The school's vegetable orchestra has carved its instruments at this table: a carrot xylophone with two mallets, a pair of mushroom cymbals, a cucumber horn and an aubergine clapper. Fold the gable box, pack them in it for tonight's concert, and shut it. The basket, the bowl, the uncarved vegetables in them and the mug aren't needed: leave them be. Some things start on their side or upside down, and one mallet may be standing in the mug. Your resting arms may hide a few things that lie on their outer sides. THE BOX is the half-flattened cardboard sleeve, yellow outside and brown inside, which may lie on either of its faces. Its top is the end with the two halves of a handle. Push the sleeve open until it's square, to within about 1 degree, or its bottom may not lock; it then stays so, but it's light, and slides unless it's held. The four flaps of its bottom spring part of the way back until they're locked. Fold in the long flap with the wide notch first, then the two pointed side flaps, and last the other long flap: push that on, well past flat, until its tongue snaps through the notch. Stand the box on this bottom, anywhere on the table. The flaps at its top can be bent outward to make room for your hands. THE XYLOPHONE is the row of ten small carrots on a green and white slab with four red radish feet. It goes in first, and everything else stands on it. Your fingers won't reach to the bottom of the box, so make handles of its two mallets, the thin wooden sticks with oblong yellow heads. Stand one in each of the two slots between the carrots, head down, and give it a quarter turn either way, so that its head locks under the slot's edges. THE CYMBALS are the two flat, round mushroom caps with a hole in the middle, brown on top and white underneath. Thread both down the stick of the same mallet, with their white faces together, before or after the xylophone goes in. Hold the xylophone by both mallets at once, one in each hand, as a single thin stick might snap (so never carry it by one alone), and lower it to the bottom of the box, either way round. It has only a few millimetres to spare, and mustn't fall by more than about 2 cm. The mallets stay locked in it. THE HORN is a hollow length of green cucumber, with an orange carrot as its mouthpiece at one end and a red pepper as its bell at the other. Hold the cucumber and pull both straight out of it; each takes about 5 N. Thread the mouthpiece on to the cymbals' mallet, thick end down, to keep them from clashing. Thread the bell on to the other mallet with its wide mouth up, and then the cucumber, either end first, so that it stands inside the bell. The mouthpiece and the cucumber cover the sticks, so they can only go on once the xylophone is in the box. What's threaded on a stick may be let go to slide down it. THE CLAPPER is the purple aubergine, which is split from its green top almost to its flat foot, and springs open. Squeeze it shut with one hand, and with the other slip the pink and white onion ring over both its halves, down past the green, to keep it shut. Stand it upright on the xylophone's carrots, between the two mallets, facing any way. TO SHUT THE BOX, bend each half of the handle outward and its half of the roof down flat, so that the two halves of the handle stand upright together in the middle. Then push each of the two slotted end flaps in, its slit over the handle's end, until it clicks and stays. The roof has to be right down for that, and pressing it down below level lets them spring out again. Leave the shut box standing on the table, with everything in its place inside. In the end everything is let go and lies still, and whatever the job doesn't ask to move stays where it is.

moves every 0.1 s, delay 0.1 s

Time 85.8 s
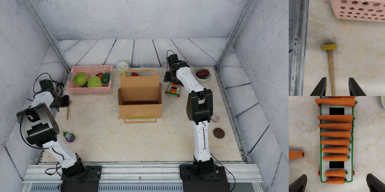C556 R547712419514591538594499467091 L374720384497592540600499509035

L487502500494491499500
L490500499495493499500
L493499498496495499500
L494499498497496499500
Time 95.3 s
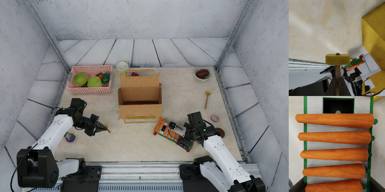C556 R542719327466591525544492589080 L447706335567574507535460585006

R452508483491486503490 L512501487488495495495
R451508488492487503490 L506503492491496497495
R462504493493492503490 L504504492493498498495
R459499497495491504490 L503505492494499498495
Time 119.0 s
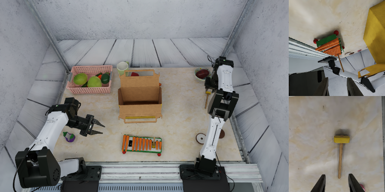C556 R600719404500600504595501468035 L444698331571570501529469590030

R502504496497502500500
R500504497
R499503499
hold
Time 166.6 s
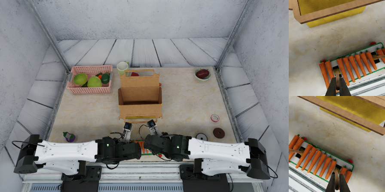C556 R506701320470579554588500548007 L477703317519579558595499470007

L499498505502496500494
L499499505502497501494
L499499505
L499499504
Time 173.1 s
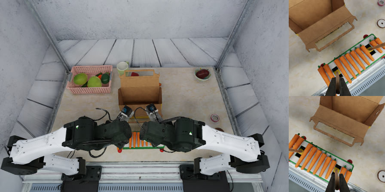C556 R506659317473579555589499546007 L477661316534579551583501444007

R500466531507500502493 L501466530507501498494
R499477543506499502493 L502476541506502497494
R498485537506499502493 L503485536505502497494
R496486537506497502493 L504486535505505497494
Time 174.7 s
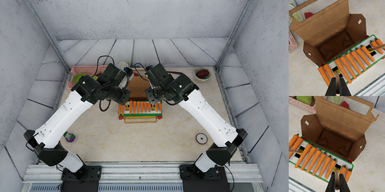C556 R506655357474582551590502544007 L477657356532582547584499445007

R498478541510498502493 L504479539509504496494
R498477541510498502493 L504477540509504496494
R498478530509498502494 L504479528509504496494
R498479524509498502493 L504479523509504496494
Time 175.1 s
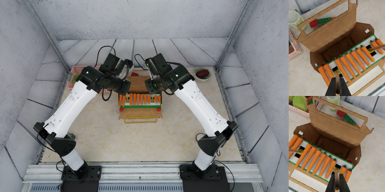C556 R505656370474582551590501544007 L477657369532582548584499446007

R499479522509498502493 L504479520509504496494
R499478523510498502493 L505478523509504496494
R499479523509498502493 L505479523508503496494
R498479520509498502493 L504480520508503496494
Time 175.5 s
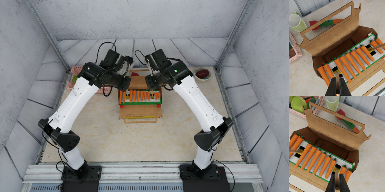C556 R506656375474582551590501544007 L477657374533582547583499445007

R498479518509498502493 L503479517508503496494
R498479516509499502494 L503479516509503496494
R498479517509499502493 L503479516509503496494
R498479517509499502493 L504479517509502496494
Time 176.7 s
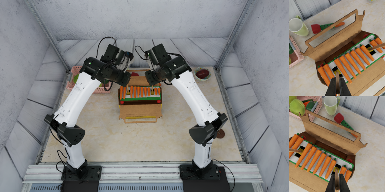C556 R506654381474581552589500545007 L477656380534581548583499444007

R497488505506500503493 L502488504505501497494
R498490503504500503493 L502490502504500497494
R499493501502500502493 L504493500502500497494
R500494499 L503494499
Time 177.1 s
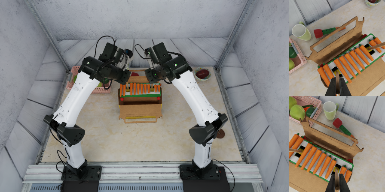C556 R506652383473578556589498545007 L477654382535578551582501443007

R500495499 L501495498
R500496498 L501496497
R500496498 L501496497
R500496498 L501497497
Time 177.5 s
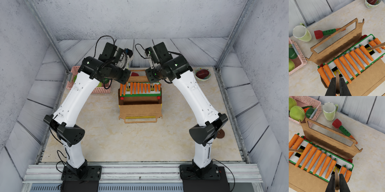C556 R506652383473578556589498545007 L477653382535578552582501443007

R500497499 L501498498
L501499498
hold
hold
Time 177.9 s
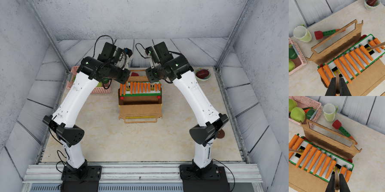C556 R506651383473577557589498545007 L477652382536577553583500444007

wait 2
R498504500 L500504499
R497506500 L499507499
R496509501498499500493 L498510499498499500494
R495511501 L497512499
R494513502497498500493 L497514501497499500494
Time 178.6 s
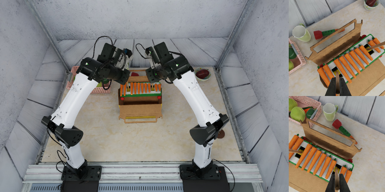C556 R506651383473578557589498545007 L477653381536577553583499444007

R494516502497498500493 L496516501496499500494
R494519502 L497519502497499501494
R494522503 L499522501
R495522503 L499523501
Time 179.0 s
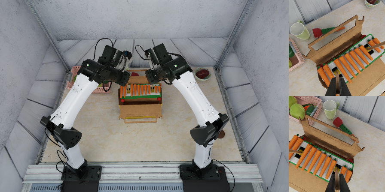C556 R506655382473579554589499546007 L476656381536578551583498444007

R496520503 L499520502
R496521504 L498521503
R497523504 L499523504
R497531504 L498532504
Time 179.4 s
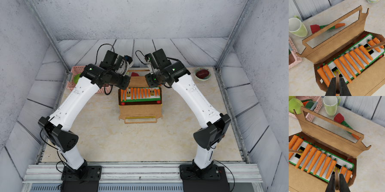C556 R505660382472580553589500546007 L476662380536579550583497445007

R497538504 L499539504
R496542505 L499543504
R496543506 L499544505
R496540506 L498541506
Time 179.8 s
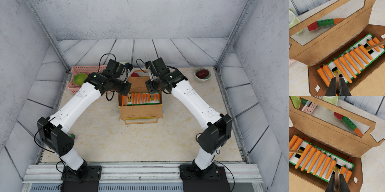C556 R505674382472581552588500547007 L476675379536579549583497444007

R497535506503500501493 L497535506
R497527506503500501493 L497528506
R498516505503500501493 L498516505503499500494
R498512505503500501493 L498513504
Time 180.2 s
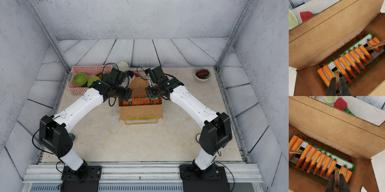C556 R505685382472581552588500547007 L476687379536580548583496444007

R498512504503500501493 L497512504
R498514503503500501493 L496514504
R498514502 L496514504
R498512502 L497513503
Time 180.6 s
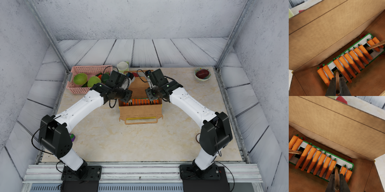C556 R505688382472580553588500547007 L476690380536579549583497445007

R498512502 L497512503
R498512502 L497512503
R498512502 L496512503
R499509501 L496510503
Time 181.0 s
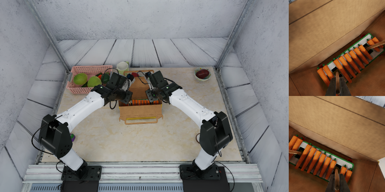C556 R505691382472580553588500547007 L476693380536579550583497445007

R499507501 L496508503
R499506501 L497506502
R499505501 L497505502
R499505500 L497506502
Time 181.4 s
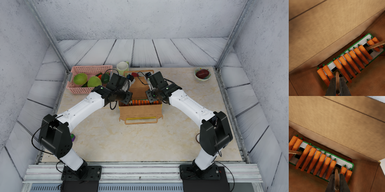C556 R505692383472580554588499547007 L476694380536578550583497445007

R499504500 L497505501
R499503500 L498503501
L499501500
L499501500
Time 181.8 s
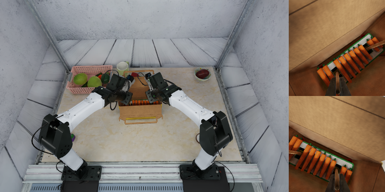C556 R505693383472579554588499547007 L476695380536578551583497445007

hold
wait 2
R500501490 L499502491
R500502481 L499503483
R500503474 L499504476499501501494
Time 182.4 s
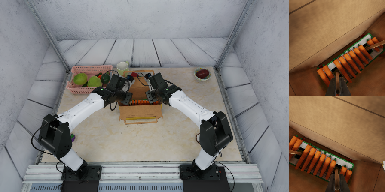C556 R505694382471579555588500547007 L476695380536578551583498445007

R502502472499502499493 L499503473
R503502473499503499493 L500503473
R502504473499503499493 L500504473
R503505473499503499493 L500505473499499501494
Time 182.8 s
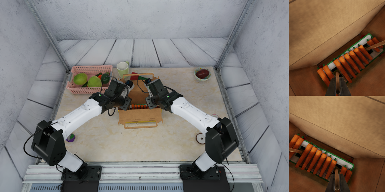C556 R504694373471578555588499548007 L475695372537578551582498443007

R503505474499503499493 L500506474
R503504482499503499493 L499505482
R503504485499503499493 L499505485
R503505486499503499493 L500506486
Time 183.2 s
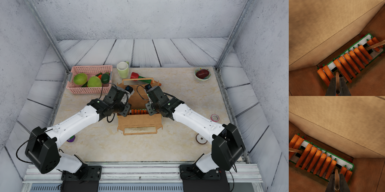C556 R504695366471578555588499548007 L475696364538578550582498442007

R503506487499503499493 L500506486
R503508491 L499509490
R502510495 L499511494
R502512498 L499513496
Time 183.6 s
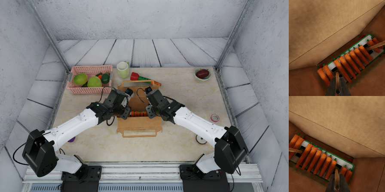C556 R504696362471578556589499547007 L475697361537577551582499442007

R503513498 L500515497
R503515498498502498493 L501517497
R503516497497501498493 L502519497497499500494
R504516497497501498493 L502519497496500500494
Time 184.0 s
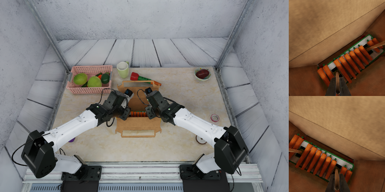C556 R504697363470577557589500546007 L474697361536577553582500443007

R505515496496501497493 L503519496495500500494
R504515495496501497493 L503519496494500500494
R504515495495501497493 L503518495494500500494
R504515495495501497493 L502519495493500501494
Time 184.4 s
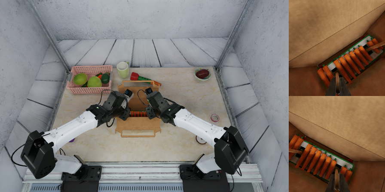C556 R504697363470576558589500546007 L475698361537575555582501443007

R504515495495501497493 L502519495493500501494
R504515495495501497493 L502518495493500501494
R504514496496501497493 L502517495494500501494
R502511496496500497493 L500514495495500501494
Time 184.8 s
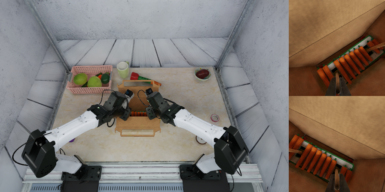C556 R505698363471577558589500545007 L475699362537576554582500443007

R501507497497499498493 L499510494495500501494
R501507497497499498493 L499510494495500501494
R501507497498499498493 L498510494496500501494
R501507497498499498493 L499510494496500501494
R501507497497499497493 L499510494496501501494
R501507497497499498493 L499510494496501501494
R501506497498499498493 L499510494496501502494
R501506497498499498493 L499510494496501502494
R501507497498499498493 L499510494496501502494
R501507497498499498493 L499510494496501502494
R501505498 L499507496497500501494
R500503499499499499493 L500503498498499500494
R501503499499499499519 L500503498498499500520
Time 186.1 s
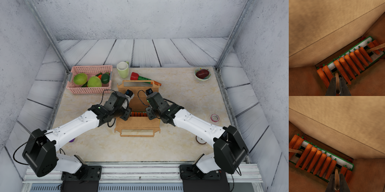C556 R505699363472577557590500544007 L475700362537576554583499444007

R500503499499499499519 L500504498498499500520
R501503499499500499516 L498504498499500502516
R505503499 L489507498500499507500
R505503499500501497500 L487506498500499509500
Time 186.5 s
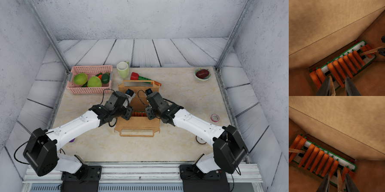C556 R503699362470577556589502545024 L479699362543574552582492444025

R505503499500501497500 L486506498500499509500
R508489495500501497500 L484493494500499509500
R509476490 L482480489500499508500
R511463486 L480467486500499508500
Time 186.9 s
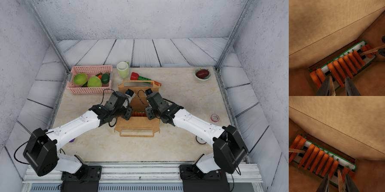C556 R504699362470578556589502545025 L478699361542575552582492444025

R513451485 L480455486501499506500
R523451485503505500540 L482446490502503504500
R532456485504509502540 L483444492501507503500
R531466490504510502540 L485456493500508503500
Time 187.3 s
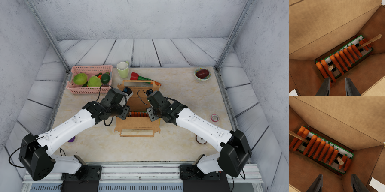C556 R507692355473582551589501546053 L475689357540578549582495443025

R536475491504512501528 L482463493498510502500
R541484491503514500519 L480468492497513502500
R549489489502517499505 L480464492497515501500
R540488494503515500500 L487470493499513500500
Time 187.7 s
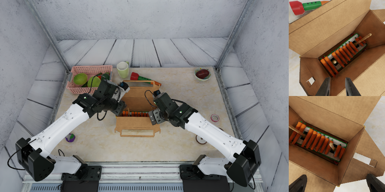C556 R516689349477583551592501539091 L470679357543580543577493436025

R537486494504514501500 L484481491499514499500
R538487494505514501500 L478491489498515498500
R545488490505516501500 L470490491499516496500
R534485495506513501500 L480488491501514496500
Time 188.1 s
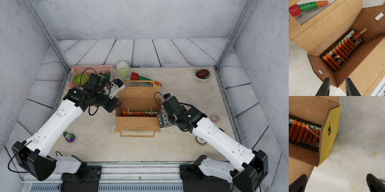C556 R528690345486585550596500528091 L464675356549580535569489429025

R533489495506513501500 L481489488504515493500
R535496495505514501500 L479490486507515491500
R541500492504516500500 L472493486508515489500
R541502491505517501500 L472493487510513488500
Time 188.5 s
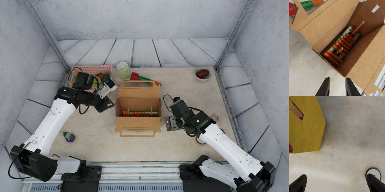C556 R538693340493587549599499517091 L455676356557577529561484423025

R538506492505516501500 L477493487513514487500
R538511493504516500500 L480493487514513486500
R536513494504516500500 L482491488516512487500
R534513495505515501500 L484489490518510487500
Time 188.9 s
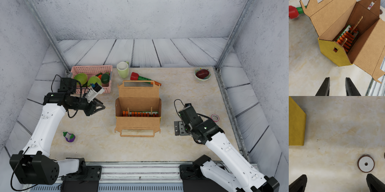C556 R550700335501589546600498502091 L445678354568567530555482418025

R533514495505515501500 L486489490519509487500
R522504500507510502500 L493488491516508491500
R520504501507509502500 L493487493517506492500
R522507501507509502500 L491487494519505492500
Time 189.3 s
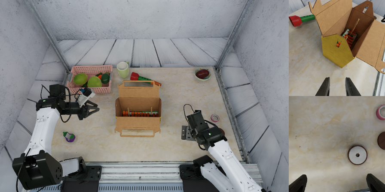C556 R560707330508590543599497487091 L439679352575557534551484415025

R527512499506511501500 L486489494519502491500
R519506502507507501500 L491489495516503493500
R515501506509504501500 L498487496513504495500
R513498509509504501500 L503486497510504497500
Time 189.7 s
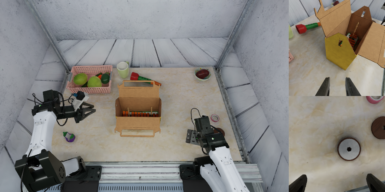C556 R568715325512591539597498475091 L434679352579546540549491413025

R515499509509504500500 L503488497507502498500
R513497509509503499500 L502490497505501499500
R511495510509502499500 L501491497504501499500
R509493512510501499500 L501492497504501499500
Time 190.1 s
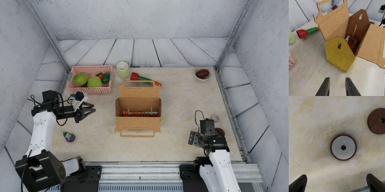C556 R571719324513592537595499469091 L435678351581543540547494412025

R509493512509501498500 L500495498
R509493512510501498500 L501497498
R510492512509501498500 L500498499
R510492512510502498500
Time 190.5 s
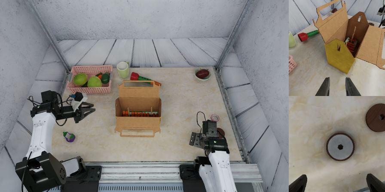C556 R573721323513592536595499467091 L435677351581541541546498411025

R508490513509501497500
R506488514510500497500
R505487514510499497500
R505487514509500497500
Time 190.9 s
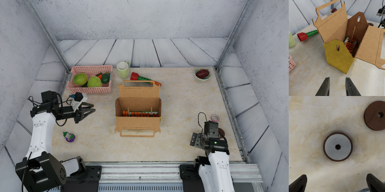C556 R574722322513592536594500466091 L435676351582541541546497411025

R506487514509500497500
R506487514509500497500
R505488512508500497500
R504490509506500498500
